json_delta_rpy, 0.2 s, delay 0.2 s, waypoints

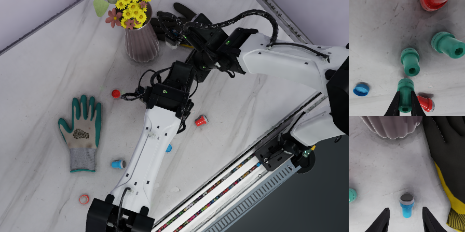R 346 -215 54, 37 12 -92, 32 -95 1, 47. L 248 -82 49, -1 -7 -100, 32 -95 6, 17. Camera 151 -5 773, 14 -11 -98, -61 -79 0

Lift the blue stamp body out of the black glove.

{"right": {"position": {"x": -0.1, "y": 0.0, "z": -0.3}, "rotation": {"roll": 0.1, "pitch": -0.3, "yaw": -0.2}, "grip": 0.49}, "left": {"position": {"x": -1.2, "y": 5.6, "z": -4.3}, "rotation": {"roll": 2.3, "pitch": -0.3, "yaw": 0.4}, "grip": 0.03}}
